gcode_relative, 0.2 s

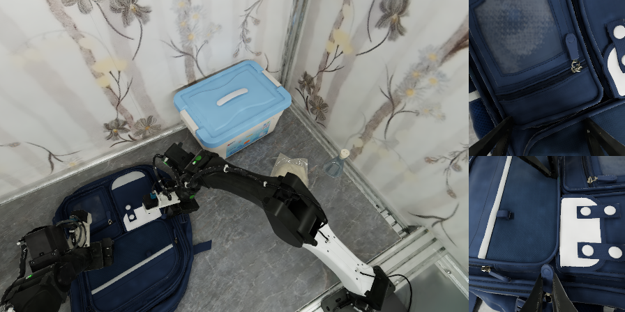R 435 50 51, -10 69 -72, 100 7 -7, 12. L 445 265 48, 44 -13 -89, -33 -94 -3, 85. Camera 145 -9 787, 44 -24 -87, -48 -88 0

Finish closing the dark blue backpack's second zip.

T1 G91 G1 X-0.4 Y0.6 Z0.1 A0.0 B0.0 C0.0 S7.4
T2 G91 G1 X0.0 Y0.0 Z0.0 A0.0 B0.0 C0.0 S84.5
